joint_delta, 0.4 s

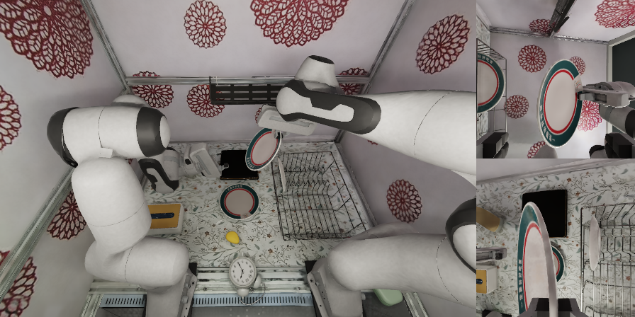R joints 20 -23 2 -137 16 118 60, 397 -110 390, 0 25 -97, -1 -97 -25, 4. L joints -7 18 12 -144 -92 71 115, 400 110 258, -1 -97 26, 0 26 97, 77. Camera -136 47 897, 64 0 -76, -2 -100 -1

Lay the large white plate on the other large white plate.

R516499483486557528466496 L500500500499499501500500
